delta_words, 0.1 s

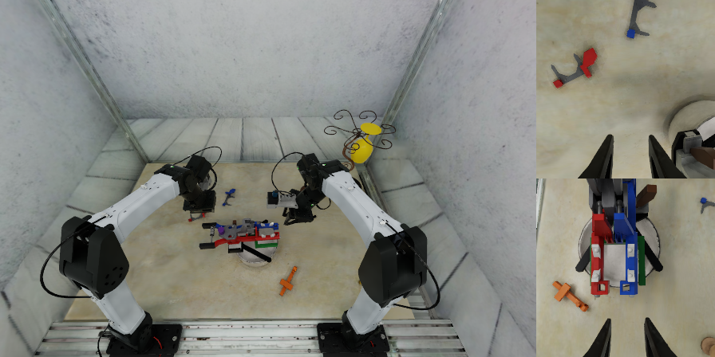R 62 607 358, -49 87 -5, -7 2 100, 30. L -218 656 423, 11 97 20, 99 -11 1, 28. Camera 792, 0 75 66, 100 0 0

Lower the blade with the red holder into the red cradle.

R left 2 up 6 away 2 tipaway 1 ccw 1 tipleft 1 close 1 L left 41 down 30 away 23 tipaway 2 ccw 22 tipleft 7 open 1
